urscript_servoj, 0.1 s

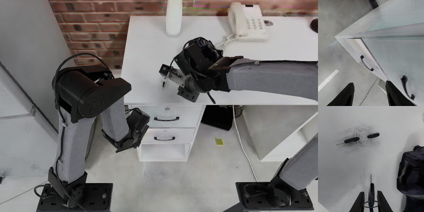R joints 44 96 67 -26 24 -30, 346 -52 495, 65 8 -76, 71 -43 56, 22. L joints -39 120 26 38 -14 -95, 283 129 274, 58 -15 -80, 68 -46 57, 50. Camera -126 58 1002, 60 -1 -80, -1 -100 1
servoj([0.7724, 1.6720, 1.1635, -0.4460, 0.4183, -0.5156]) # right
rq_move(195) # right
servoj([-0.6859, 2.0877, 0.4593, 0.6599, -0.2484, -1.6633]) # left
rq_move(116) # left

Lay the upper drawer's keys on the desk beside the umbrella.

servoj([0.7433, 1.7460, 1.1836, -0.3374, 0.3806, -0.5860]) # right
rq_move(210) # right
